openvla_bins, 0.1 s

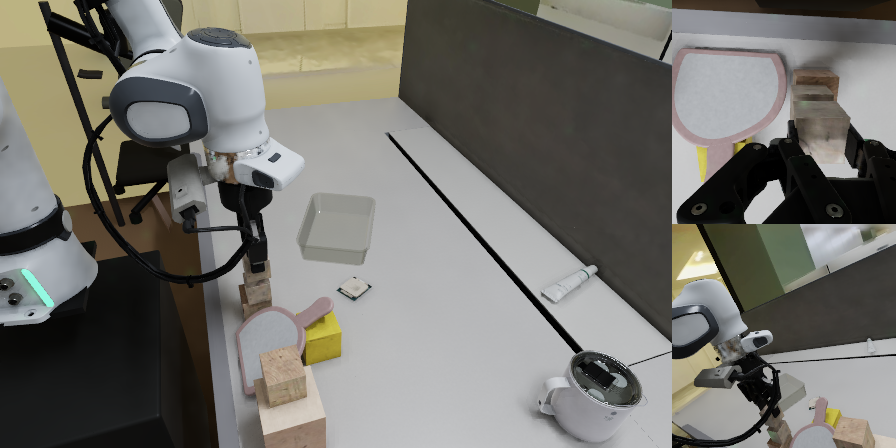R -132 55 712, -1 80 61, -31 -58 75, 40. Camera 607, 1 -80 -60

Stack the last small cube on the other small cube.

128 128 128 128 128 128 2
